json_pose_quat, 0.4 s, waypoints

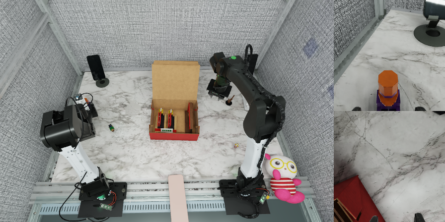R 395 -221 148, 13 -2 -99, -47 -88 -4, 30. L 432 456 52, 89 29 -35, 31 -95 0, 48. Camera -144 30 856, 55 -1 -84, -2 -100 0
{"right": {"position": [0.395, -0.221, 0.148], "rotation": [0.003, -0.968, 0.242, -0.065], "gripper": 0.030}, "left": {"position": [0.432, 0.456, 0.052], "rotation": [0.089, -0.813, -0.129, -0.561], "gripper": 0.048}}

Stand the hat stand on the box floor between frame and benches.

{"right": {"position": [0.438, -0.303, 0.112], "rotation": [0.004, -0.914, 0.406, -0.009]}, "left": {"gripper": 0.049}}
